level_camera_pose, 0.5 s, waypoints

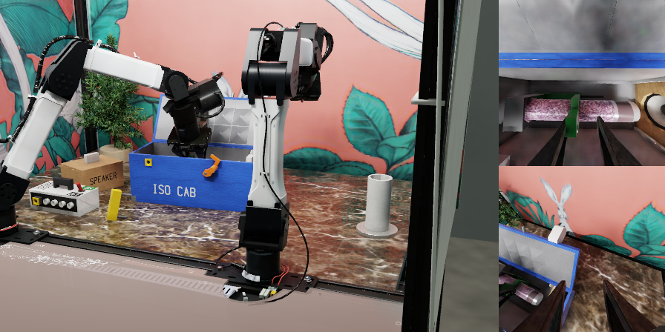R 113 250 1516, -7 51 86, 100 0 8, 51. L -139 412 1500, 12 88 47, 96 1 -27, 40. Camera 518, 0 27 96, 100 0 0
R528562629493551586600500508051 L465603625512588547596501473040

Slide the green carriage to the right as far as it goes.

R528562629493552585600500508052 L475602623513587547596500473040
